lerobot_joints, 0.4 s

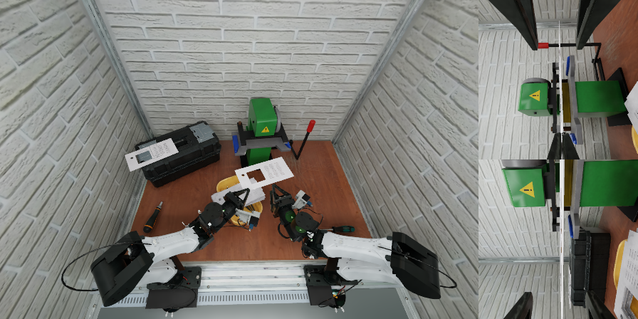R joints 59 66 19 49 39 90, 265 -78 230, 94 33 0, 0 1 -100, 45. L joints -50 71 22 50 -7 91, 262 27 228, 73 -68 -1, 0 1 -100, 2. Camera -105 83 900, 62 -3 -79, -2 -100 3
{"right_j1.pos": 59.2, "right_j2.pos": 66.0, "right_j3.pos": 18.8, "right_j4.pos": 48.8, "right_j5.pos": 39.2, "right_j6.pos": 89.7, "right_grip.pos": 49, "left_j1.pos": -49.9, "left_j2.pos": 71.3, "left_j3.pos": 21.7, "left_j4.pos": 49.6, "left_j5.pos": -6.6, "left_j6.pos": 91.0, "left_grip.pos": 2}

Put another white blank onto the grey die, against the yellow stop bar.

{"right_j1.pos": 59.2, "right_j2.pos": 66.0, "right_j3.pos": 18.8, "right_j4.pos": 48.6, "right_j5.pos": 39.2, "right_j6.pos": 89.5, "right_grip.pos": 50, "left_j1.pos": -49.9, "left_j2.pos": 71.3, "left_j3.pos": 21.7, "left_j4.pos": 50.6, "left_j5.pos": -6.6, "left_j6.pos": 91.0, "left_grip.pos": 0}
